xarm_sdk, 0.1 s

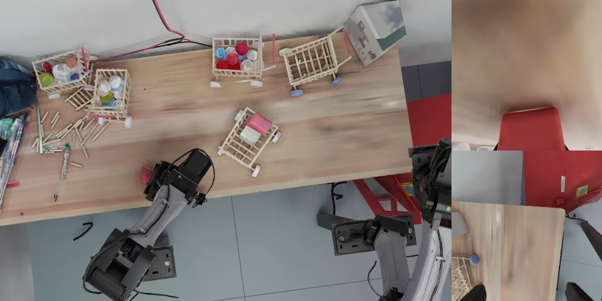R 164 -389 227, 33 -24 -91, -95 -7 -32, 68. L 215 230 23, 24 41 -88, -87 50 0, 33. Camera 162 63 1474, 7 -2 -100, -13 -99 1
right.set_servo_cartesian([164.4, -389.1, 227.0, -160.7, -14.3, -91.0])
right.set_gripper_position(632)
left.set_servo_cartesian([215.2, 229.5, 23.1, -179.9, 28.0, -120.0])
left.set_gripper_position(307)

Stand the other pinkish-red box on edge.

right.set_servo_cartesian([164.2, -388.8, 226.7, -160.8, -14.2, -90.9])
right.set_gripper_position(639)
left.set_servo_cartesian([213.8, 223.4, 42.6, -174.7, 18.6, -116.4])
left.set_gripper_position(287)
